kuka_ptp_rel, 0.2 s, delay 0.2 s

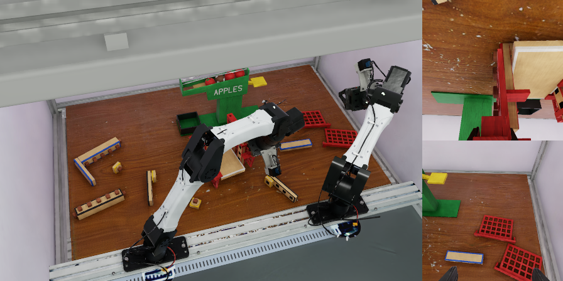R joints -47 49 68 -62 -41 -30, 219 -386 321, 86 1 -51, 1 -100 1, 65. L joints -71 124 117 -79 -28 100, 218 -80 145, 47 9 -88, -18 98 0, 21. Camera -598 311 1164, 65 -19 -74, -27 -96 1

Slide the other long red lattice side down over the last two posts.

R: GRIP(66.2)
L: PTP_REL {A1 0.02, A2 -0.11, A3 -1.45, A4 1.34, A5 0.00, A6 0.03}
L: GRIP(0.0)
